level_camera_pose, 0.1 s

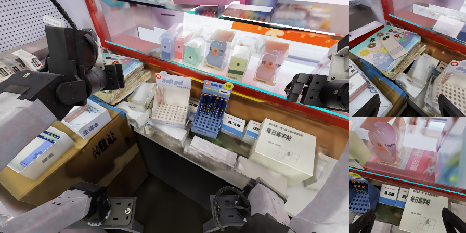R 350 247 301, 23 59 78, 96 0 -28, 93. L -209 266 402, -10 45 89, 99 -1 12, 80. Camera 454, 1 76 65, 100 -1 0
R588562325523559578596500472093 L448567350490545589599499512080

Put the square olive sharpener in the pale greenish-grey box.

R586561325521559578597500474093 L467565350502543590600499498081
